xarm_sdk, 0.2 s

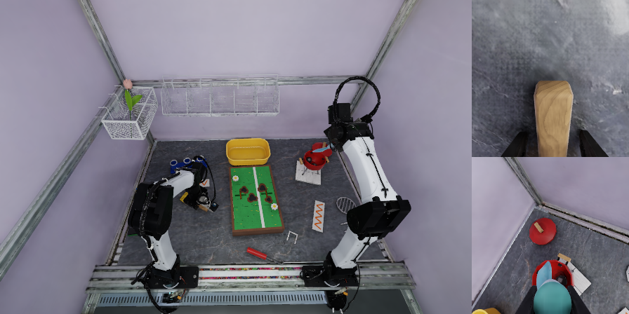R 443 -375 309, 55 -50 -67, -82 -48 -32, 23. L 303 237 13, 0 1 -100, -86 51 0, 46. Camera -118 54 877, 64 0 -77, -1 -100 -1
right.set_servo_cartesian([442.9, -374.6, 309.3, -154.3, -42.2, -77.4])
right.set_gripper_position(209)
left.set_servo_cartesian([303.3, 236.8, 13.5, 179.8, 0.3, -120.7])
left.set_gripper_position(419)

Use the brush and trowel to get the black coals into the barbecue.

right.set_servo_cartesian([436.0, -374.6, 321.2, -157.5, -41.7, -75.3])
right.set_gripper_position(0)
left.set_servo_cartesian([303.3, 236.8, 24.9, 179.8, 0.3, -120.7])
left.set_gripper_position(432)
